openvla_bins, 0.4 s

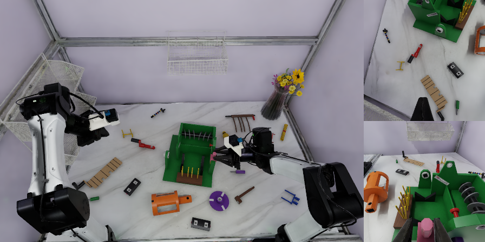R 140 135 840, -96 5 29, 14 -77 62, 25. L -264 44 721, 41 28 87, 29 86 -41, 0. Camera 878, 0 -64 -77

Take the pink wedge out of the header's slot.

126 128 129 128 128 128 69 128 128 128 128 128 128 0
